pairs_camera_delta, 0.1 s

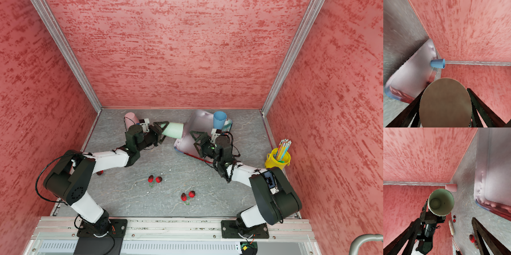R 13 56 866, -69 -43 58, 20 66 72, 93. L -127 5 891, 66 -44 61, 21 -67 -71, 69. Camera 895, 1 -63 -77

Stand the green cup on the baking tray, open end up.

R: position x=-6 y=-17 z=-33 rotation rx=+2.1 ry=-6.0 rz=+11.2 grip=+1 | L: position x=+29 y=-15 z=-22 rotation rx=+3.3 ry=+7.9 rz=-8.1 grip=-12
